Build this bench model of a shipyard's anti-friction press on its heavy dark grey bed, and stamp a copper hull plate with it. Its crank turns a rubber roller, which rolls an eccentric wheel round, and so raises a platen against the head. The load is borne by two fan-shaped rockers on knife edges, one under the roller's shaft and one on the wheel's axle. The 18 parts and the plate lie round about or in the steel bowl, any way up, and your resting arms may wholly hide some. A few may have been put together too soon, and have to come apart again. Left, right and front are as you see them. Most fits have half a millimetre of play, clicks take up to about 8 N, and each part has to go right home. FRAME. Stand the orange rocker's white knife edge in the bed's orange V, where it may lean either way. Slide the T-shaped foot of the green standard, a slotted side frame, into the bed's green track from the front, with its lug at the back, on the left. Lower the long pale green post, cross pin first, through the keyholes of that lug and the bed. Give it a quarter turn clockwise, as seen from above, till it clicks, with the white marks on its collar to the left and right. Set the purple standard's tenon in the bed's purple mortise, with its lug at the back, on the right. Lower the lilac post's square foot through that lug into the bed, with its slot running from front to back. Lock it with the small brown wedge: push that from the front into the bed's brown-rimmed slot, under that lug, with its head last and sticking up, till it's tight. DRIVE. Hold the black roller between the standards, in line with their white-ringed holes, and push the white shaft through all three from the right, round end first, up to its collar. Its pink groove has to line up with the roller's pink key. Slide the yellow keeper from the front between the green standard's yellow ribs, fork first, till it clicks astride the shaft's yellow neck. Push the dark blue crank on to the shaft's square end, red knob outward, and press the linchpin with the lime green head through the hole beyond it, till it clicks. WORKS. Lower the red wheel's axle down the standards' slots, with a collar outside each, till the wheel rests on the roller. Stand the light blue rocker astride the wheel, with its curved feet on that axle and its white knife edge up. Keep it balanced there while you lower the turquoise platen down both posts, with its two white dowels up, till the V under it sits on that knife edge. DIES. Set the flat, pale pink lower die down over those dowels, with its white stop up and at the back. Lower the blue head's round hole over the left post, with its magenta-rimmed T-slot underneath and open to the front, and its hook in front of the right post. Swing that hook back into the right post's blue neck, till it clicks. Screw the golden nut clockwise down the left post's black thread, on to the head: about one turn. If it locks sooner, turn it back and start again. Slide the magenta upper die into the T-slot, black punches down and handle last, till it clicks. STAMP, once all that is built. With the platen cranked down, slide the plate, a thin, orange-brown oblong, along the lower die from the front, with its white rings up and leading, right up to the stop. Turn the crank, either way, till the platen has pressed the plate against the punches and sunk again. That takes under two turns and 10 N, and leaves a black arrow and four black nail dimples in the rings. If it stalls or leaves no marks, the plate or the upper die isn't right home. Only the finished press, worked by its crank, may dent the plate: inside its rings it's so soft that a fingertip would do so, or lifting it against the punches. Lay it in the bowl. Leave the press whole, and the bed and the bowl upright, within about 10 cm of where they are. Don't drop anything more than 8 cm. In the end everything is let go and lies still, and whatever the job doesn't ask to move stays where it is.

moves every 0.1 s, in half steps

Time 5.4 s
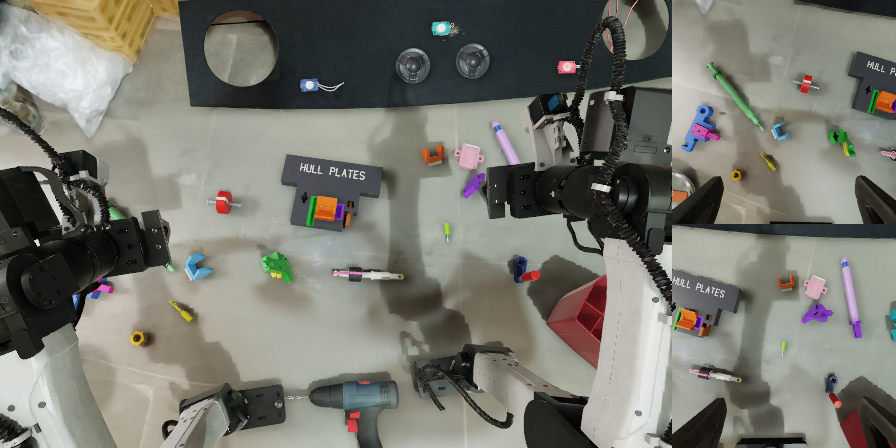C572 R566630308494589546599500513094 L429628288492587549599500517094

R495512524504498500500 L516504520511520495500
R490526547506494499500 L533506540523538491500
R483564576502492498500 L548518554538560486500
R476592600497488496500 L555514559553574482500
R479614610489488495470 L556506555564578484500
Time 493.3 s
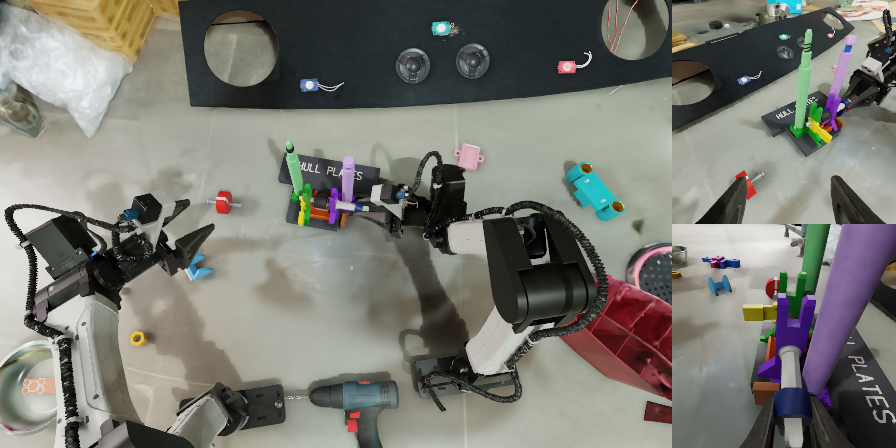C572 R511690321405527519517493598025 L443652304564534568573501431060

R502498500492502499490
R502498500494504499490
hold
R502498500496504498521
R502498500498502498521
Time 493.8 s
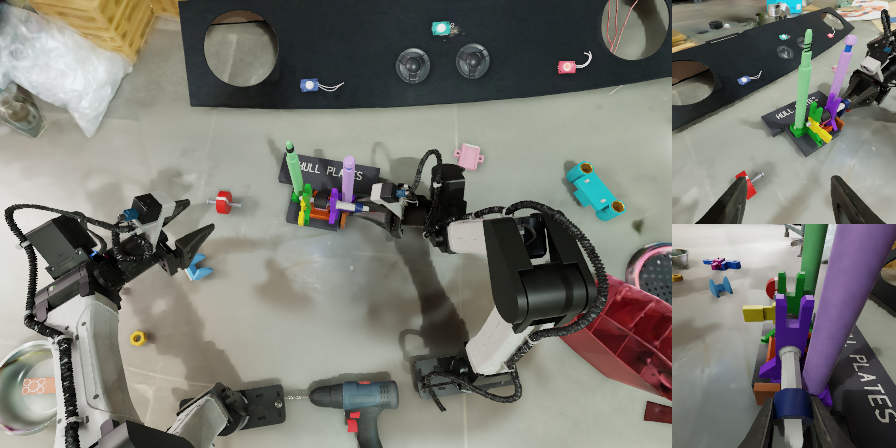C572 R510690320405526517517495598035 L443652304564534568573501431060

R502498500498502498518
R514502504498506498500
R518504504496508498500
R514504502496506498500
R523506491494504497500
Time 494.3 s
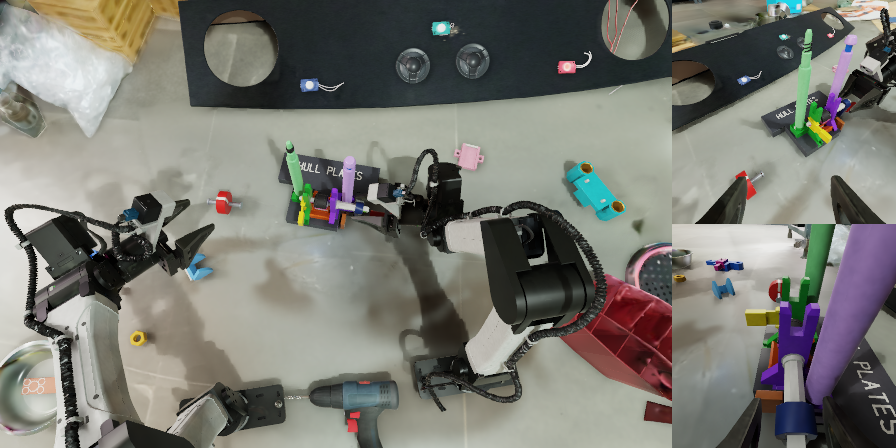C572 R510689320405526517516495599044 L443652304564534568573501431060

R529508479490500497500
R544502471492498497500
R553498464494494499500
R550490472500494502500
R540482483503496504500
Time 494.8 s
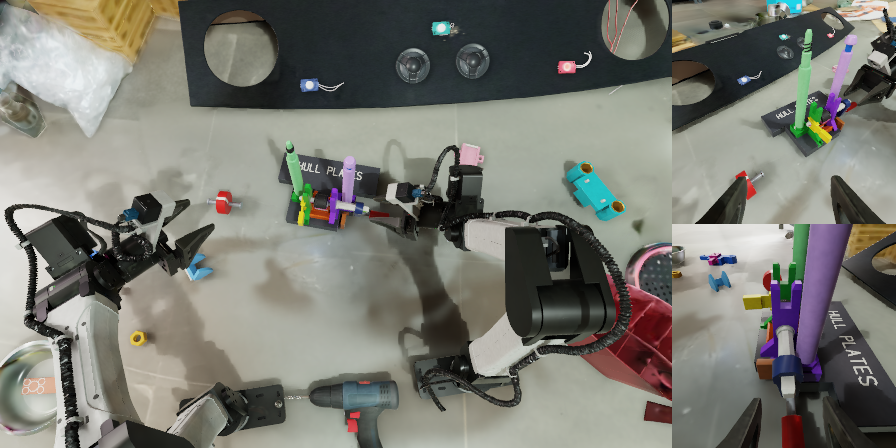C572 R520689319407530521521498598044 L443652304564534568573501431060

R520482488505494505500
R505482491505492505500
R497484492505490505500
R495486493505492507500
R495486493505492507500
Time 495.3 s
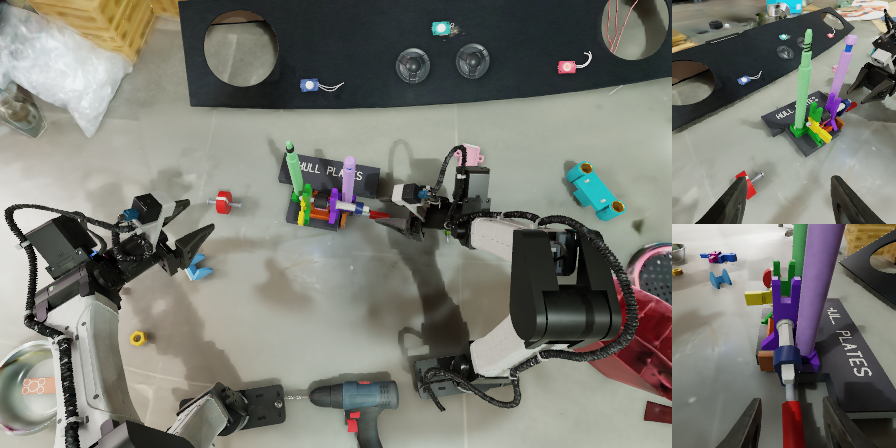C572 R522688319407531521521497598044 L443652304564534568573501431060

R495486493505492507500
R497488496505494507500
R496490498503496504500
R498494500
hold
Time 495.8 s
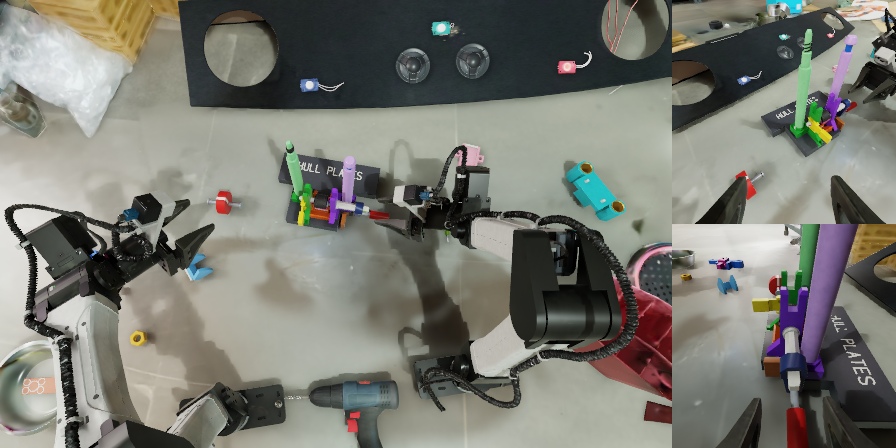C572 R521687318406528518518496598044 L443652304564534568573501431060

hold
hold
hold
R517510496483512492500
R532520488463524485500
R553524478442540477500
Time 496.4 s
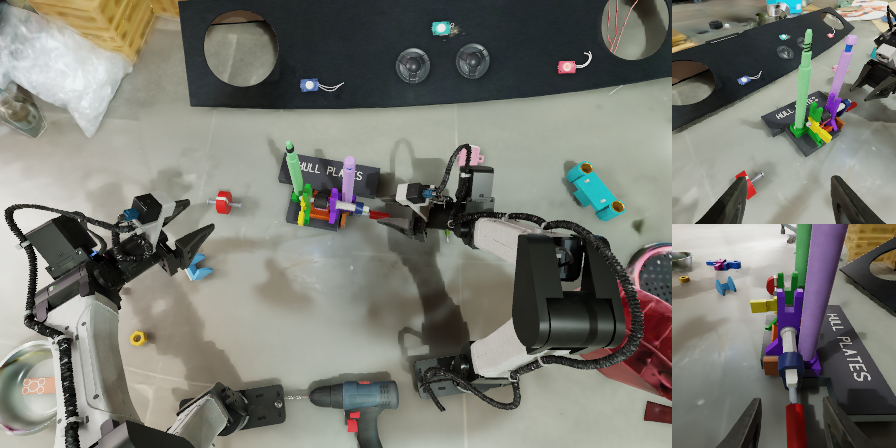C572 R524685318407530521522500598044 L443652304564534568573501431060

R566534468423554468500
R570544456414558463481
R569552448408560463481
R569556446406562460490
R571552448406562460500
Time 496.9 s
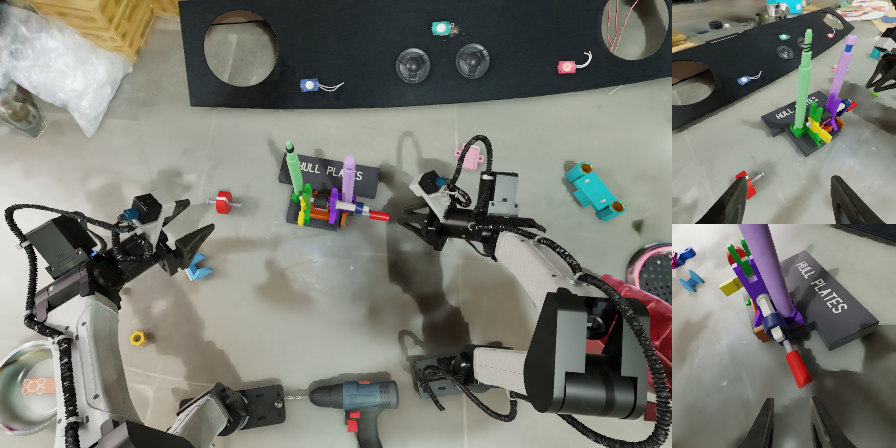C572 R534685314423556531553528580026 L443652304564534568573501431060

R572542454413562457500
R574532459419562454500
R576530457421562450500
R578528453424562446500
R580528455428560443500
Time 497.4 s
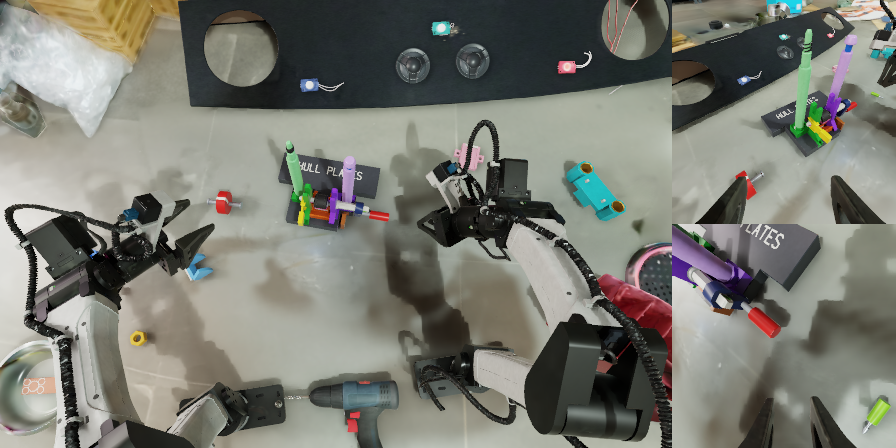C572 R546685311450582526582537544026 L443652304564534568573501431060

R582528454433560439500
R586534458439558436500
R589542463442558434500
R582552472449552437500
R577554481459546443500
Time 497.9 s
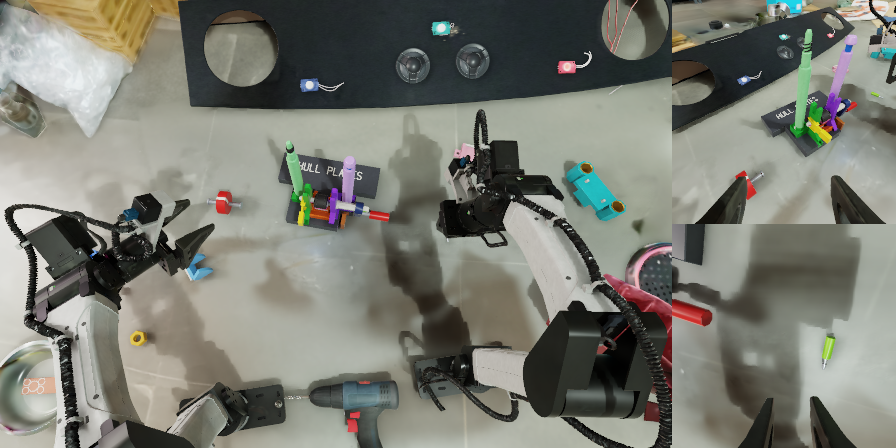C572 R557688309481598512598518509026 L443652304564534568573501431060

R560550485467532454500
R546544489474522465500
R534532488481514474500
R526524487484508480500
R522518485486506482500
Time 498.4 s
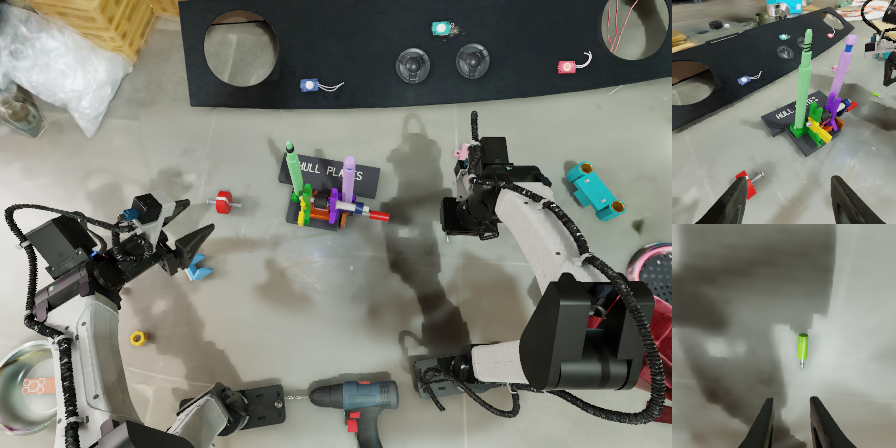C572 R561692310492600505600508498026 L443652304564534568573501431060

R520518484488504482500
R518518484486504482500
R518520482486504484500
R516516484488504486500
R516510488493504489500
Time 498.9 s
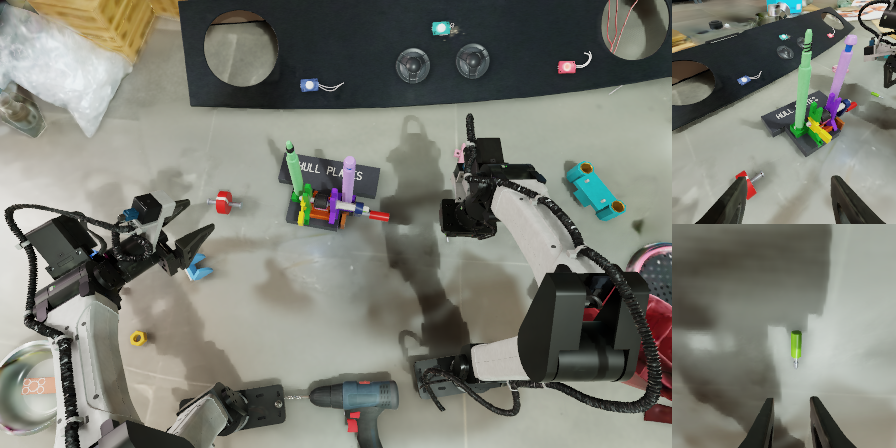C572 R562694309497600501600503497026 L443652304564534568573501431060

R511504493497502492500
R504502497
R500502496
hold
hold
